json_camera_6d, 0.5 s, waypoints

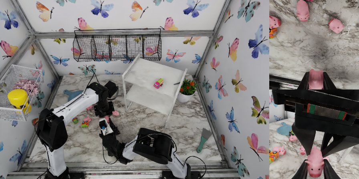R -155 183 847, -29 -69 67, 93 -36 3, 26. L -165 155 860, 0 63 78, 95 -25 20, 22. Camera 893, 0 -63 -77
{"right": {"position": [-0.155, 0.183, 0.847], "rotation": [-0.218, -0.630, -0.745, 0.931, -0.363, 0.034], "gripper": 0.026}, "left": {"position": [-0.165, 0.155, 0.860], "rotation": [-0.317, -0.740, 0.593, 0.948, -0.247, 0.199], "gripper": 0.022}}

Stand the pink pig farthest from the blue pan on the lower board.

{"right": {"position": [-0.155, 0.180, 0.844], "rotation": [-0.199, -0.627, -0.753, 0.937, -0.348, 0.042], "gripper": 0.022}, "left": {"position": [-0.165, 0.154, 0.861], "rotation": [-0.317, -0.741, 0.592, 0.948, -0.247, 0.198], "gripper": 0.041}}
